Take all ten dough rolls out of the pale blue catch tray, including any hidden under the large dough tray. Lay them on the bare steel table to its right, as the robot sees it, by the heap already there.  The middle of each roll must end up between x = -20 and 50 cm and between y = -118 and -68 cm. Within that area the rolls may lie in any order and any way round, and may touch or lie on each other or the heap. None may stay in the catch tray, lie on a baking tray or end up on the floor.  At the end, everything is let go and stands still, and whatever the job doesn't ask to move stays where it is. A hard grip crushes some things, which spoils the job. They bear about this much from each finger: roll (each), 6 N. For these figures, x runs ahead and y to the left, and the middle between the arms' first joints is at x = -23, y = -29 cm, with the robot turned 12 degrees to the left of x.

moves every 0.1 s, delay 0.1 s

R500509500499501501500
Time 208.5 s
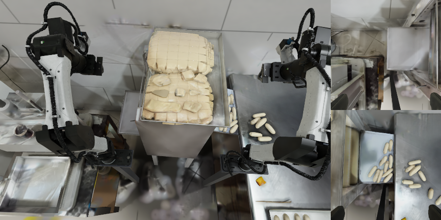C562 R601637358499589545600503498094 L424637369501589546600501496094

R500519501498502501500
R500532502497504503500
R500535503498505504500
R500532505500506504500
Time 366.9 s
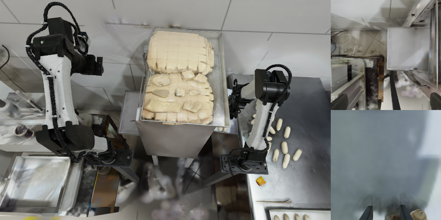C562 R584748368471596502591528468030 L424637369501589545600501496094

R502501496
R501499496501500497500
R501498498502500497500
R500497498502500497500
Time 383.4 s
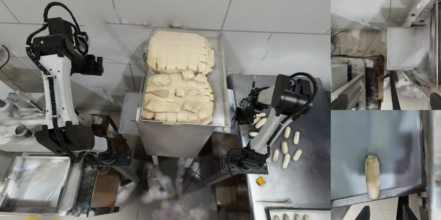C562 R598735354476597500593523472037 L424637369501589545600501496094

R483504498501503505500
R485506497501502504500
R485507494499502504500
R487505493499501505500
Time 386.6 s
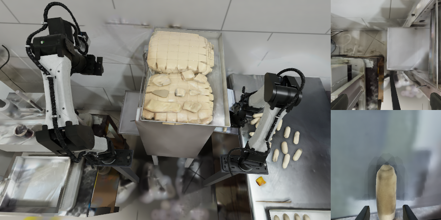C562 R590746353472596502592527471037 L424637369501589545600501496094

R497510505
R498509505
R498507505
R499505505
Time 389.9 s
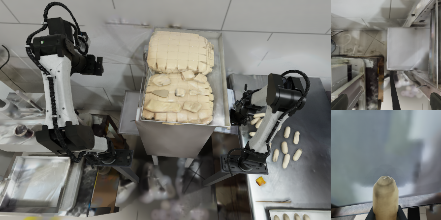C562 R591739354472596501592527471020 L424637369501589545600501496094

hold
hold
hold
hold
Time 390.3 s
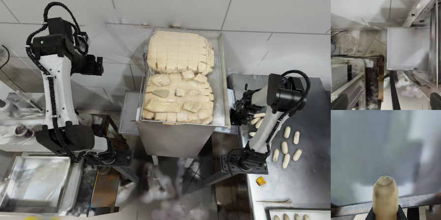C562 R591739354472596502592527472020 L424637369501589545600501496094

hold
hold
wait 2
R508500496
R517500491
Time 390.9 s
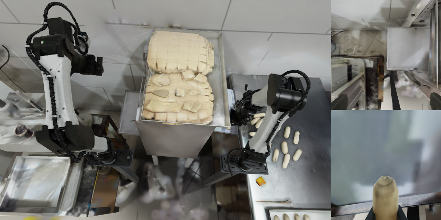C562 R591739353472596501592527471020 L424637369501589545600501496094

R528499484500501498500
R534499479
R534499477499499497500
R535500474498498496500
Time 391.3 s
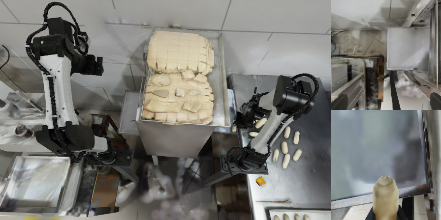C562 R600739349472596504590527467020 L424637369501589545600501496094

R535500472498497496500
R536500470497497496500
R525500477497496497500
R524500478497495496500
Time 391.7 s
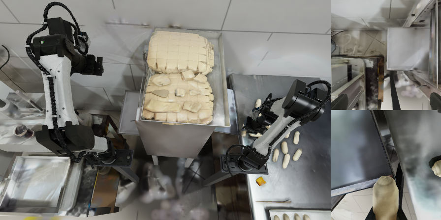C562 R612739341476597505590524464020 L424637369501589545600501496094

R526500476496496496500
R532500472496497496500
R526501476496498497500
R526501477496497497500
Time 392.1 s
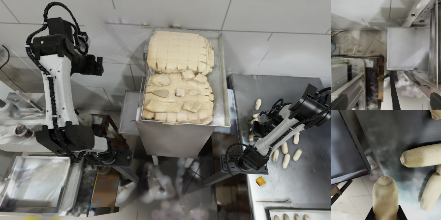C562 R621739335479598505591521463020 L424637369501589545600501496094

R528501478497497497500
R535501476497498497500
R529501481497498497500
R528502481496497497500
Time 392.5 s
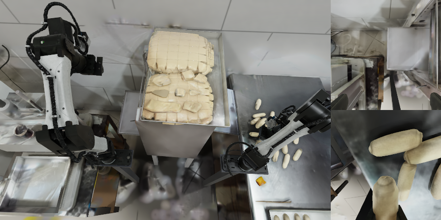C562 R631738327483598505590518461020 L424637369501589545600501496094

R527503478495497498500
R533504474495498498500
R526505478495499499500
R523507478495498500500
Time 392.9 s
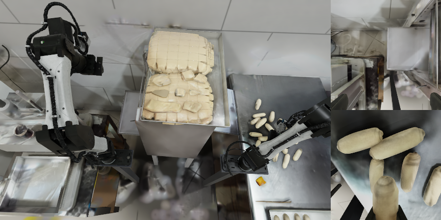C562 R641737322489599505591512460020 L424637369501589545600501496094

R523508477495498501500
R530508474495499501500
R524508478495499501500
R522508478496498501500
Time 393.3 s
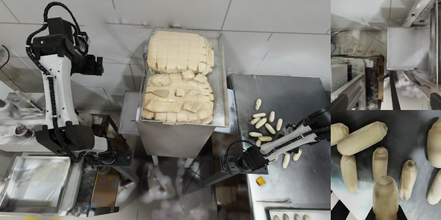C562 R651737315493600505590509458020 L424637369501589545600501496094

R521509477496498502500
R528509474496499501500
R522508478496499501500
R522508479496499501500
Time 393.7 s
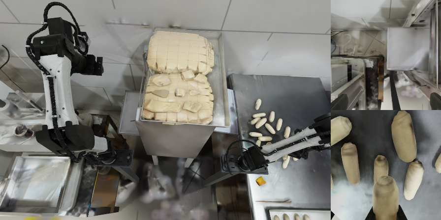C562 R661737309496600504590505456020 L424637369501589545600501496094

R522510479496498502500
R528511477496499502500
R531514473496500502500
R530518473496500502500
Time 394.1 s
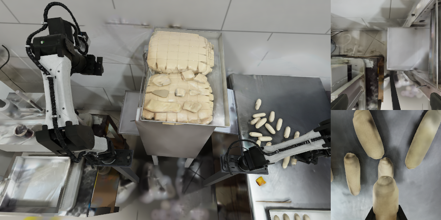C562 R671738302499600503589502455020 L424637369501589545600501496094

R520519479496499503500
R512526484497499504500
R506529489497498504500
R505531491497499504500
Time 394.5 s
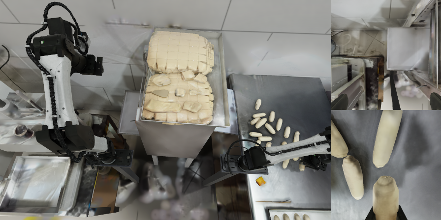C562 R679741296501600502589500454020 L424637369501589545600501496094

R503530493497499503500
R505527495
R505524496
R507522497
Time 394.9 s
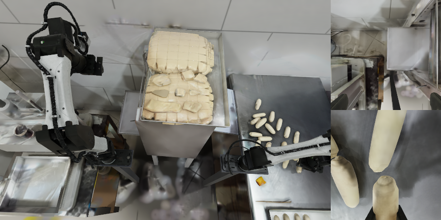C562 R679747295497600501589504455020 L424637369501589545600501496094

R507519497
R507519497
R507520497
R506521497
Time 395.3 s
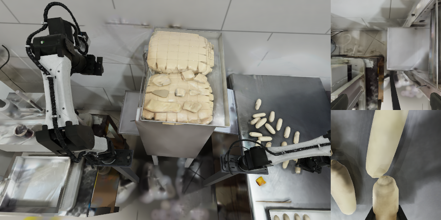C562 R679750295497600501589503455020 L424637369501589545600501496094

R506518497
R505515497
R505513498
R505513498
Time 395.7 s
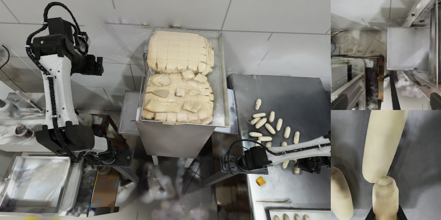C562 R679751294497600501589503455020 L424637369501589545600501496094

R504514498498500499515
R504515498498500499515
R502513498499500500509
R502507499
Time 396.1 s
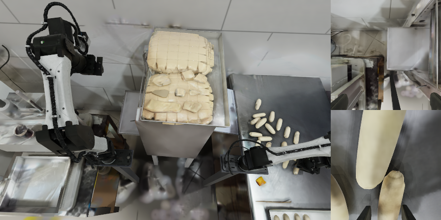C562 R680754294497600500589503455034 L424637369501589545600501496094

R503503499
R502503499
R501503499
R501503499
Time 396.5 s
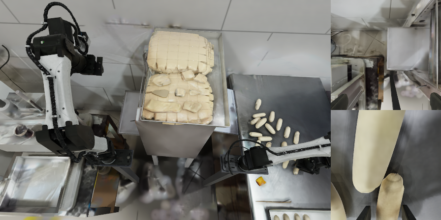C562 R680754294498600500589502455035 L424637369501589545600501496094

R500503500
hold
hold
hold
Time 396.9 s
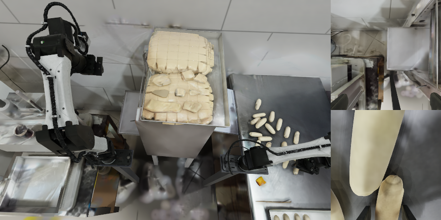C562 R680755294497600500589502455035 L424637369501589545600501496094

hold
R500490500
R500480500
R500457500
R499434500
R500420500
R496420500
R488439499499500504500
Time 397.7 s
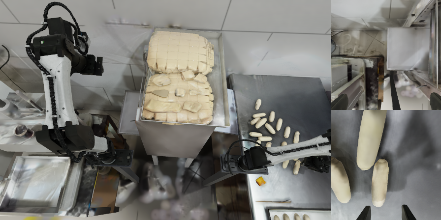C562 R684739294502600500589498455035 L424637369501589545600501496094

R485455499499500506500
R486471499499500505500
R489478500500500504500
R492482500
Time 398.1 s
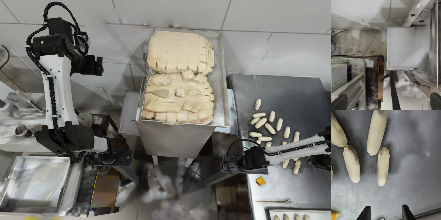C562 R682730294499600500589501455035 L424637369501589545600501496094

R495482501
R497482501
R498482501
R499484501
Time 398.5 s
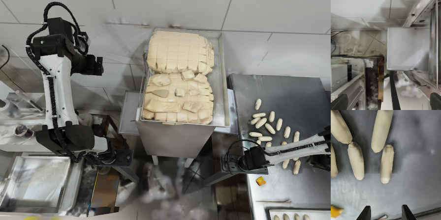C562 R681729294497600499589503455035 L424637369501589545600501496094

R499490501
R499497501
hold
hold
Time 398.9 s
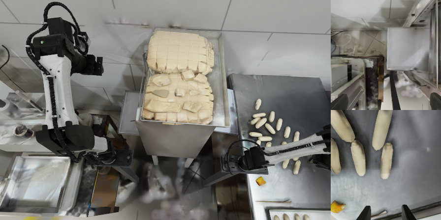C562 R680725294498600499589502455035 L424637369501589545600501496094

hold
hold
hold
hold
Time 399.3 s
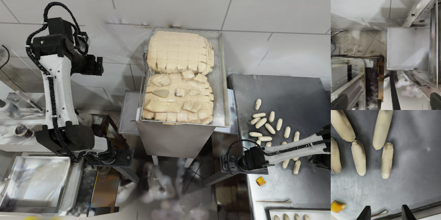C562 R680725294497600499589502455035 L424637369501589545600501496094

hold
hold
hold
hold
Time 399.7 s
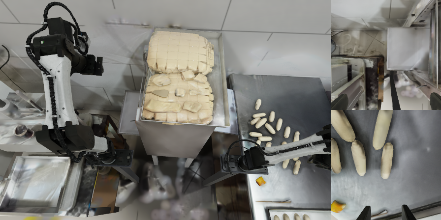C562 R680725294497600499589502455035 L424637369501589545600501496094

hold
hold
hold
hold
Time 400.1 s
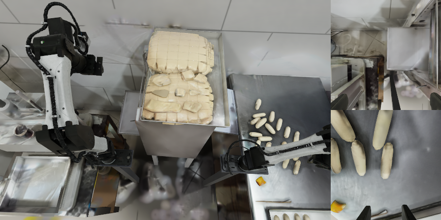C562 R680725294497600499589502455035 L424637369501589545600501496094

done
